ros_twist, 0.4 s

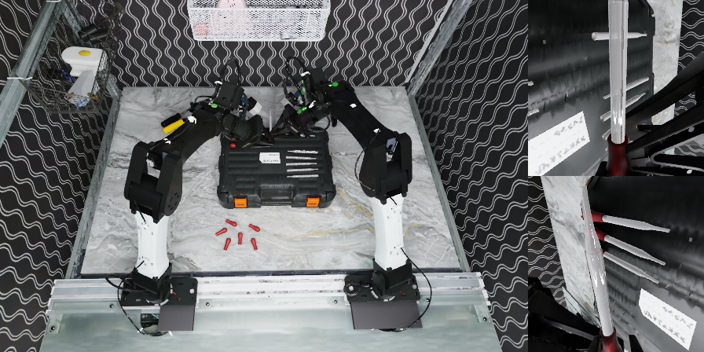R 428 -19 157, -6 76 -65, -3 -65 -76, 17. L 406 1 153, 7 -76 -64, -8 -64 76, 10. Camera -148 40 944, 48 -2 -88, -2 -100 2

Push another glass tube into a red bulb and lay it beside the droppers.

right_twist: {linear: {x: -0.016, y: -0.055, z: 0.010}, angular: {x: -0.33, y: -0.40, z: 0.40}}
right_gripper: {position: 0.016}
left_twist: {linear: {x: 0.007, y: 0.048, z: 0.014}, angular: {x: 0.32, y: -0.44, z: -0.43}}
left_gripper: {position: 0.000}
